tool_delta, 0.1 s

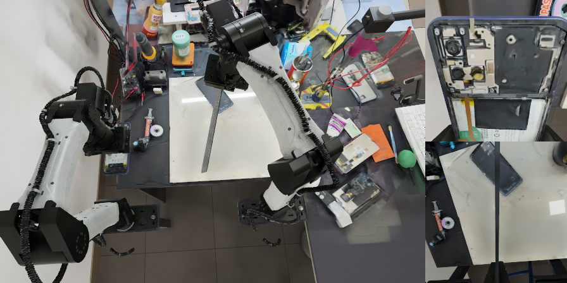R 22 592 356, -12 97 21, 98 15 -16, 2. L -291 732 223, 1 100 -1, 100 -1 6, 75. Camera 864, -1 95 32, 100 1 0

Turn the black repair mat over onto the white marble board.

R488518486504503551498 L500500500500500500482
